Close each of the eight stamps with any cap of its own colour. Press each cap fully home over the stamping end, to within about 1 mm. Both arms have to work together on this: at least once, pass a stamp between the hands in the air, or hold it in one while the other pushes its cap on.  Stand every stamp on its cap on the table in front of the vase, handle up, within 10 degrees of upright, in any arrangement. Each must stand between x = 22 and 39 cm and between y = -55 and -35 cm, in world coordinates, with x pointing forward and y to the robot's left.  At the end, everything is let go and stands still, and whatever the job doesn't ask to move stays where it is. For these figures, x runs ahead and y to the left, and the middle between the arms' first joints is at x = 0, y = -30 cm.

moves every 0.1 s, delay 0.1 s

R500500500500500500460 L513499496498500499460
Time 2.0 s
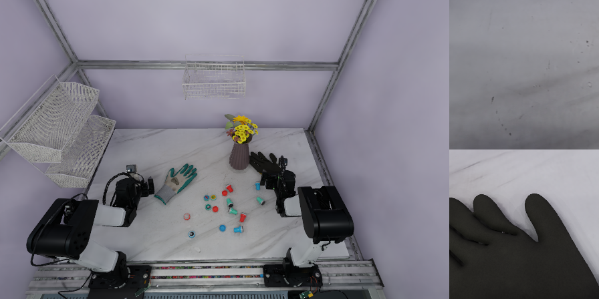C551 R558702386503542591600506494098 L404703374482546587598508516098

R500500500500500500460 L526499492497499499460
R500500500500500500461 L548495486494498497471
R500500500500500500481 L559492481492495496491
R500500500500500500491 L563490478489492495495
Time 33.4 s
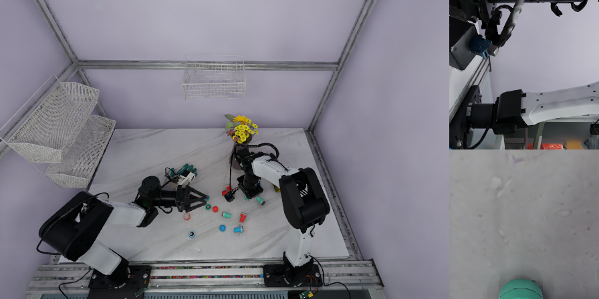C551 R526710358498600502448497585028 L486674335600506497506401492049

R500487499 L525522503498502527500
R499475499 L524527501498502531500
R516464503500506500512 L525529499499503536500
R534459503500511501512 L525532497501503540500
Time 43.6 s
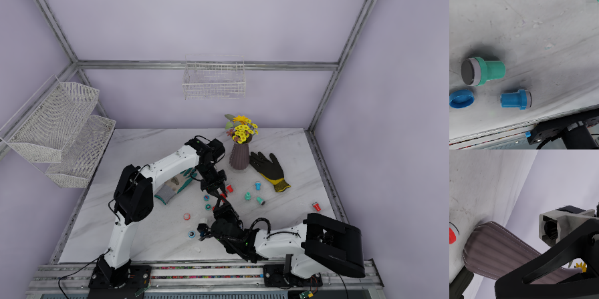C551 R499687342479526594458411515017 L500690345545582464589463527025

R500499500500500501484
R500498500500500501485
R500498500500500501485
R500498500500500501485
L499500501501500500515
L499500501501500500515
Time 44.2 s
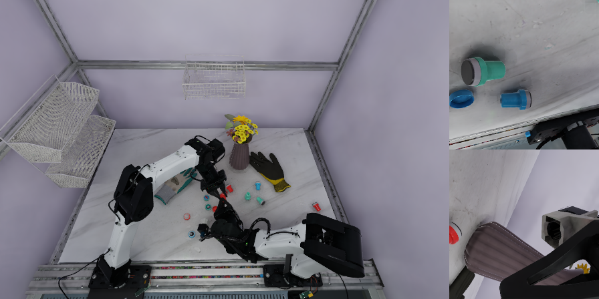C551 R499688342479526594458411515016 L500690345545581464589463527025

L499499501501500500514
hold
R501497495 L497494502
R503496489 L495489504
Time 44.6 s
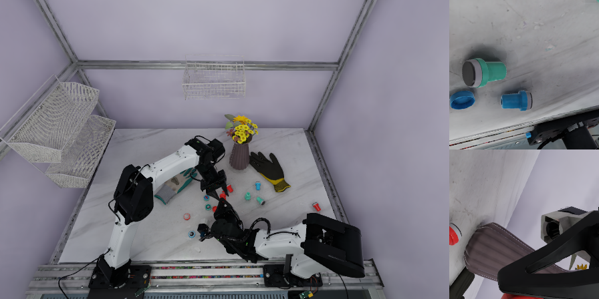C551 R499687342478526594459410515016 L499690345545582464589463527038

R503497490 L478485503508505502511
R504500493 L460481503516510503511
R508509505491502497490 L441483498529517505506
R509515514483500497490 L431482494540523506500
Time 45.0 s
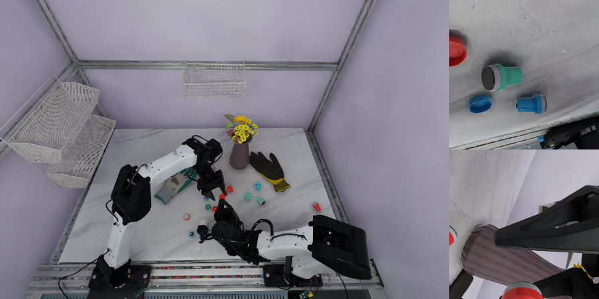C551 R496685339472527592462409515016 L493690345542586469591462518049

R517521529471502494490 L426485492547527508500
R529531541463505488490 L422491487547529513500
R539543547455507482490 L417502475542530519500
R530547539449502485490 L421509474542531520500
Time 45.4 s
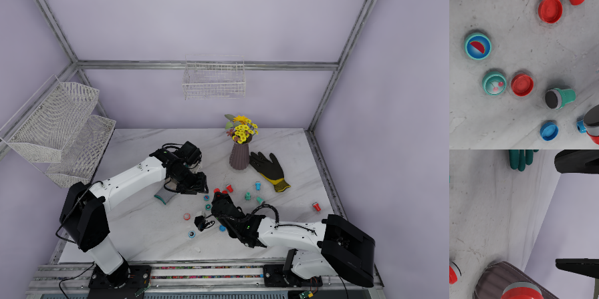C551 R501686354476551582464416541016 L469688341532595504593469480050

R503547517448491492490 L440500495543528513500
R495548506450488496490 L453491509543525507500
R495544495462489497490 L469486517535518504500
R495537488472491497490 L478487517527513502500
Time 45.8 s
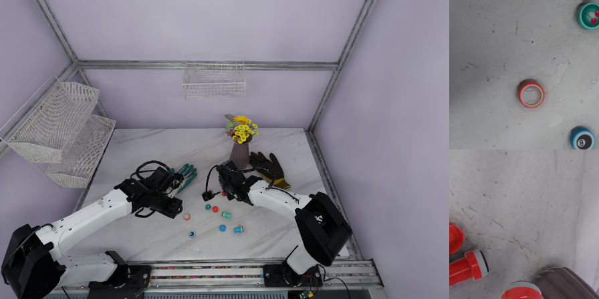C551 R502696366476581553460442571016 L450691335526592528586491450050

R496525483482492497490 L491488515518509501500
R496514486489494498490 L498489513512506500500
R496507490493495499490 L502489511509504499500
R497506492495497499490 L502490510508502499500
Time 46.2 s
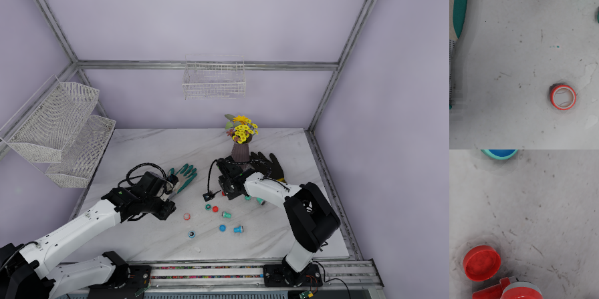C551 R501701363475587543456450575016 L448690336526590535582498443050

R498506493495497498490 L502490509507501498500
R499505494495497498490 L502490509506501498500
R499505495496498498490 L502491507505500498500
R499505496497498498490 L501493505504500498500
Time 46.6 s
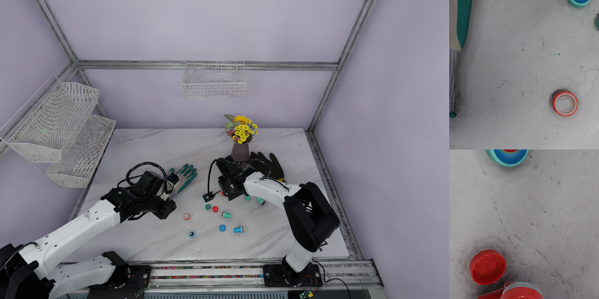C551 R501702362474588540455453576016 L448689338527588538582500442050

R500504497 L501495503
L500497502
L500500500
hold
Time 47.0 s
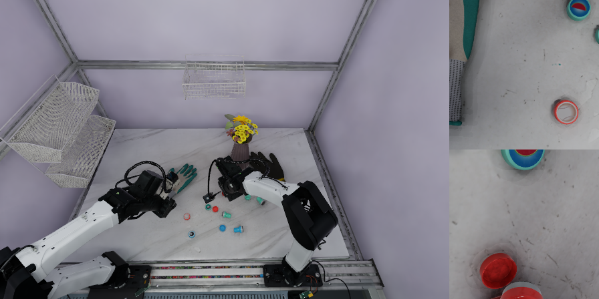C551 R501703362475589538454455576016 L448688339528587541582500442050

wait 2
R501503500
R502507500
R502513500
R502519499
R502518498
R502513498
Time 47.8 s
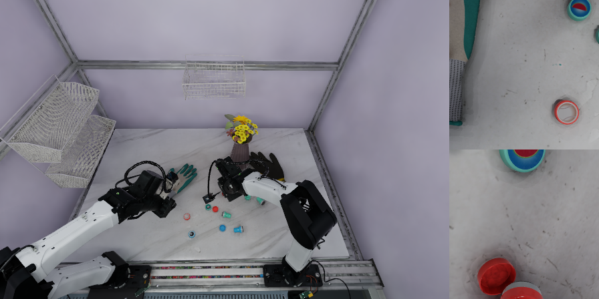C551 R501706362475589538453455576016 L448688339528587541582500442050

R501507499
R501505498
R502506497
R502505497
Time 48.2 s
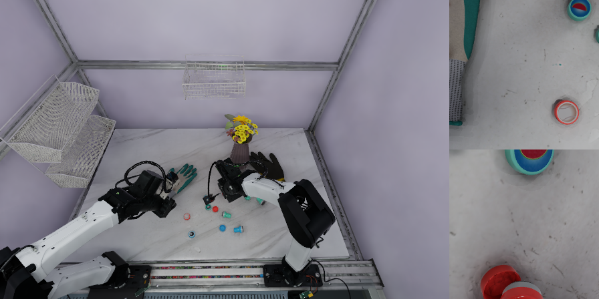C551 R501707362475589538453455576016 L448688339528587541582500442050

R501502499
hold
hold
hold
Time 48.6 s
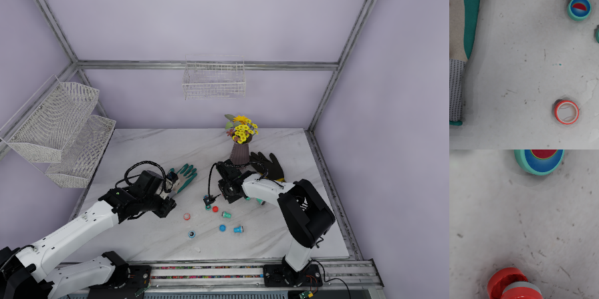C551 R501707362475589538453455576016 L448688339528587541582500442050

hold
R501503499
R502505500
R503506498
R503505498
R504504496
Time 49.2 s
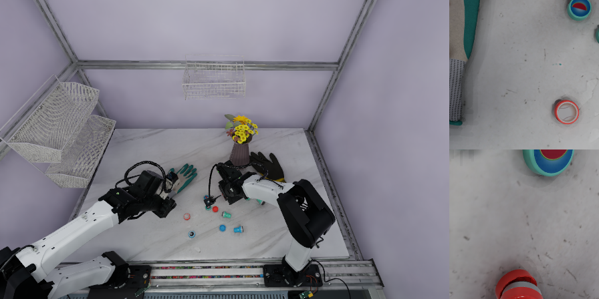C551 R501709361475589538453454576016 L448688339528587541582500442050

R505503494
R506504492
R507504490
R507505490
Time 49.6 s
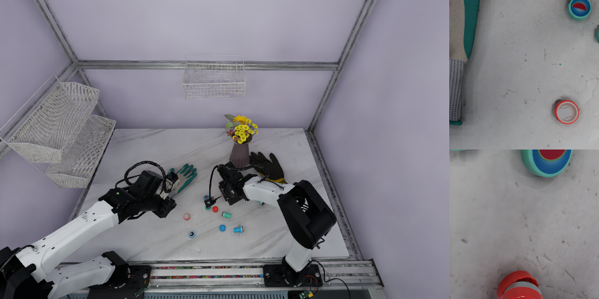C551 R501709361473588540454452575016 L448688339528587541582500442050

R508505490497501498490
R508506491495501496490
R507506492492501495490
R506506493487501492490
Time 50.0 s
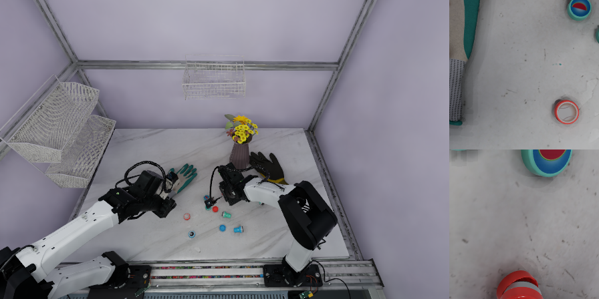C551 R502709361473587540454451574016 L448688339528587541582500442050

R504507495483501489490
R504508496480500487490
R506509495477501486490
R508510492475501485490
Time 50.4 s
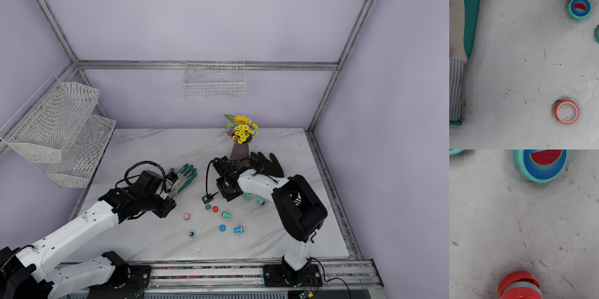C551 R499709363481594529451465580016 L448688339528587541582500442050

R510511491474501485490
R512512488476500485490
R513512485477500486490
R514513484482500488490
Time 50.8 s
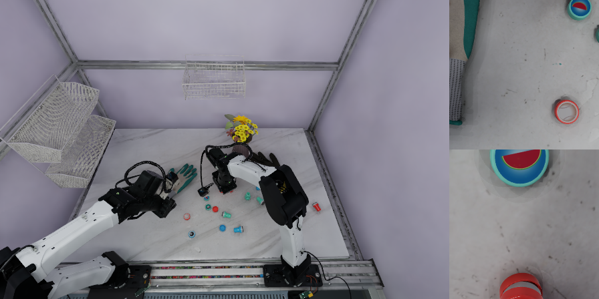C551 R498709366490599513449483584016 L448688339528587540582500442050

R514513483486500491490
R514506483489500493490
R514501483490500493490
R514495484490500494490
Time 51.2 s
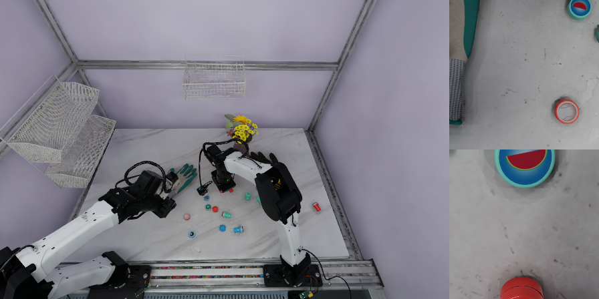C551 R498709365493599508448489585016 L448688339528587540582500443050

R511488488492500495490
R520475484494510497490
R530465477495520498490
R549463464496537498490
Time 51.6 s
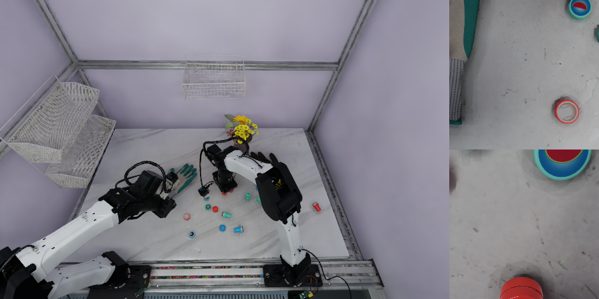C551 R502707362497600503452496588016 L448688339528587540582500443050

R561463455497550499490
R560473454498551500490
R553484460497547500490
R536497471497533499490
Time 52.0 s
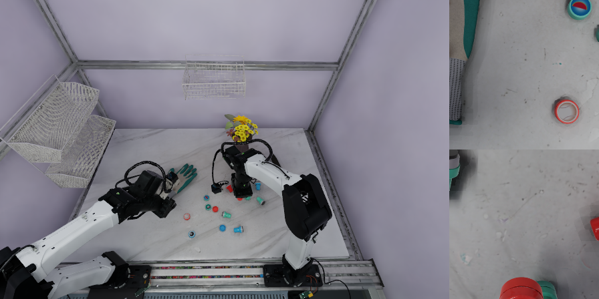C551 R520698349497600504496496600016 L448688339528587540582500443050

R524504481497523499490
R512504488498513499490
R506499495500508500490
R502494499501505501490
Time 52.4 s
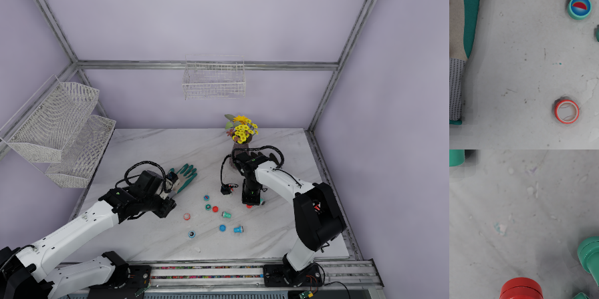C551 R526701345499600501512499599016 L448688339528587540582500443050

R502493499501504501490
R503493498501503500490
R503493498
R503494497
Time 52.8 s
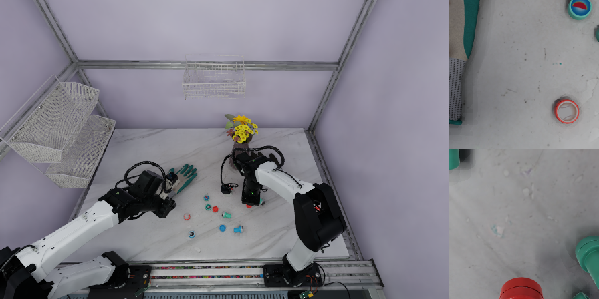C551 R526700345498600503514498599016 L448688339528587540582500443050

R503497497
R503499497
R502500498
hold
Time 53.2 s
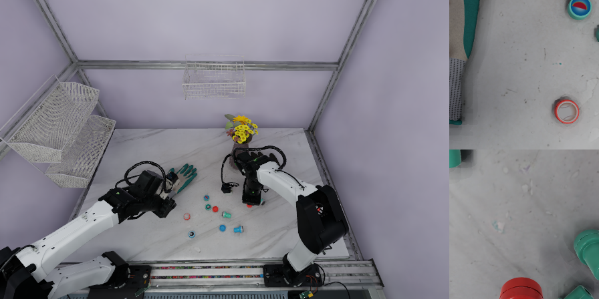C551 R526699345498600502515498599016 L448688339528587540582500443050

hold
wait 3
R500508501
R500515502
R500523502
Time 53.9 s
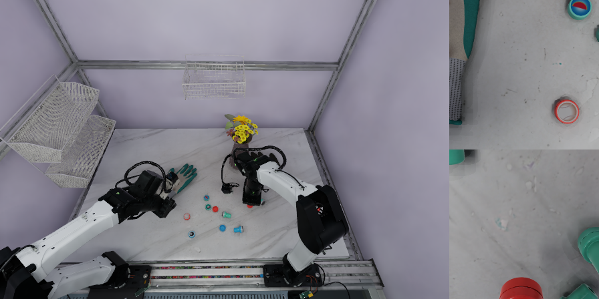C551 R526699344499600502515498599016 L448688339528587540582500443050

R500527502
R499527504
R498525505
R498520506
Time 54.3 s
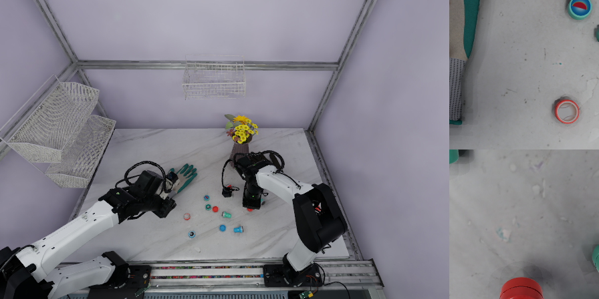C551 R527706344499600501515499599016 L448688339528587540582500443050

R498517505
R499515504
R499514503
R500514502
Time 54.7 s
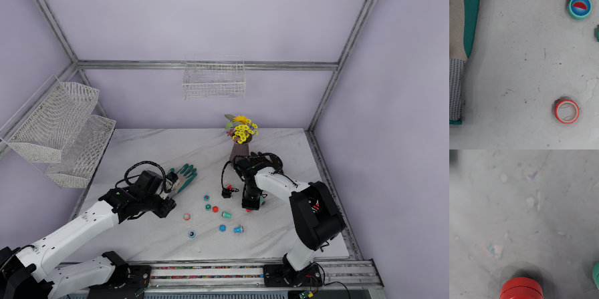C551 R526709345498600503516498599016 L448688339528587540582500443050

R500513501
R500512501
R500511501
R500506500499499499514
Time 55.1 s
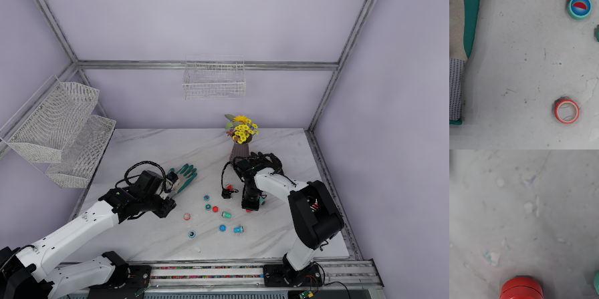C551 R526710345498600503516497599016 L448688339528587540582500443050

R501503500499499499513
R501501500499500499511 L513503500499507502500
R501500500 L526506500499513504500
R500487500 L547508501498528508500
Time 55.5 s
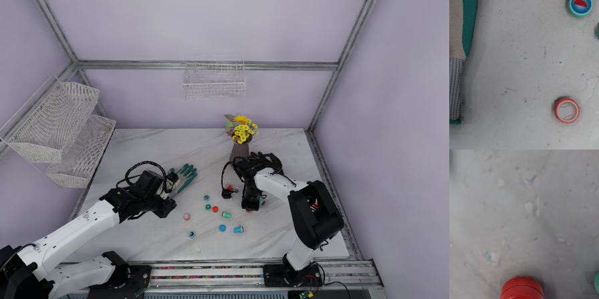C551 R526710344499600502516498599028 L450691338527589536580500440050

R500475501 L563503505499541509500
R512463507501506500512 L571499507499550509500
R525456511501512500512 L570500503498555509500
R539467513500518500506 L567504498497558510500
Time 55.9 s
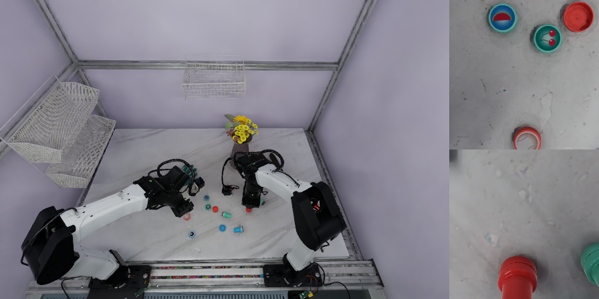C551 R529701347498600503521497598039 L471694340528594520547504412050

R545481513499520499500 L565508494495560512500
R537494508497515499500 L557512491495554511500
R527496506498509499500 L548515489494547510500
R512496505500503500500 L529514487495533507500
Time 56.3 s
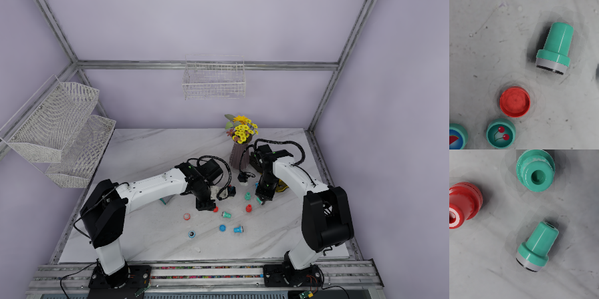C551 R543696351499600502541498591040 L492699341522597503495504400050

R504498504 L517513489495522504500
R500499503 L506507490496512502500
R499499503 L503501493497507500500
R499499503 L504498495497505499500
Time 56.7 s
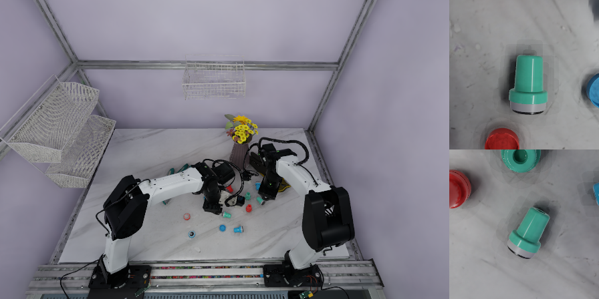C551 R544696351499600502542498591040 L495703340518598497480501402050

R499498503 L505497495498504499500
R499499503 L505497495498503499500
R499499503 L505497495498503499500
L504498496498502499500
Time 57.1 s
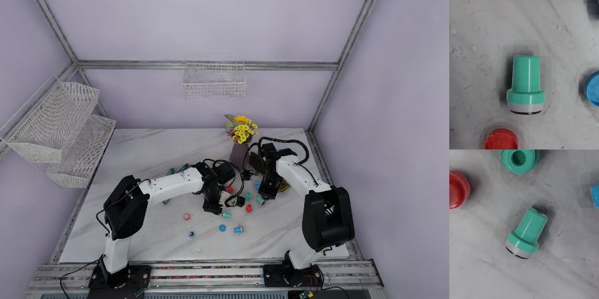C551 R544696352499600503541498591040 L496702339518598497478501402050

L502500497
L501501498
hold
hold
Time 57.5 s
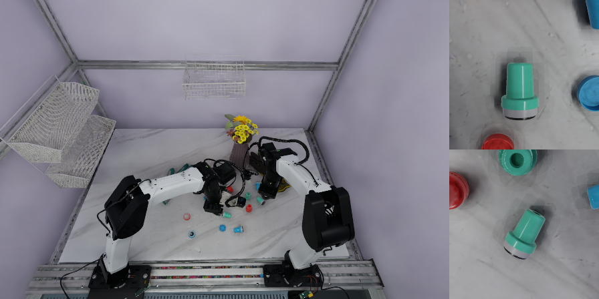C551 R543695352499600503540497592040 L496702338518598495477499403050

hold
hold
hold
hold
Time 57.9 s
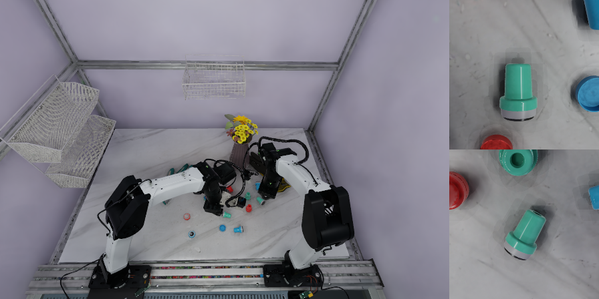C551 R543696352499600503540498592040 L497702338518598495477499403050

hold
L505512500
L511525499500499499500
L514534499
L512538499
L508531500
L507523502501497499500
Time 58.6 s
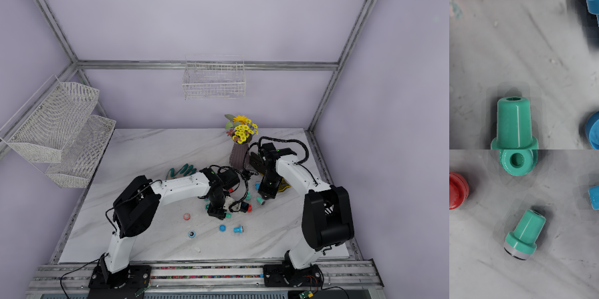C551 R543696352499600503540498592040 L500713337517598493476498403050

L505513502501497498500
L503508502501497499500
L500506501
L498506500
